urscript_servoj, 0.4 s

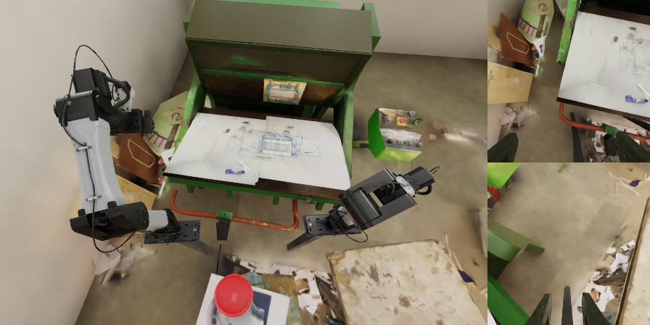R joints -68 69 26 -15 0 0, 101 -561 202, 19 -48 -86, -93 -37 1, 29. L joints 13 77 99 -84 6 11, 277 357 479, 48 0 -88, 1 -100 0, 92. Camera -149 30 1021, 46 -1 -89, -4 -100 -1
servoj([-1.1874, 1.2116, 0.4510, -0.2702, 0.0078, 0.0044]) # right
rq_move(175) # right
servoj([0.2326, 1.3476, 1.7266, -1.4597, 0.1099, 0.1941]) # left
rq_move(0) # left

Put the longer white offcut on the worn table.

servoj([-0.6487, 1.2469, 0.4408, -0.2199, -0.0098, 0.0019]) # right
rq_move(172) # right
